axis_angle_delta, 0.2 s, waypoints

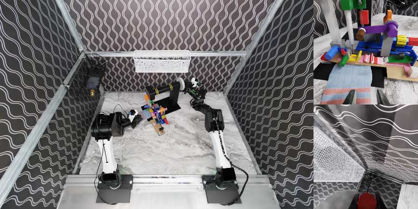R 667 -132 203, 61 71 35, 34 16 -93, 19. L 427 192 53, 54 -81 -22, -83 -55 -1, 28. Camera -125 62 900, 63 0 -78, 0 -100 0

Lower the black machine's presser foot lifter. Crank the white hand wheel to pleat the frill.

right position: -1.1 -0.6 -2.7; rotation: -0.05 0.96 -0.27 2.2; gripper: 0.6
left position: 0.0 0.0 0.0; rotation: 0.01 0.98 0.17 0.1; gripper: 2.8
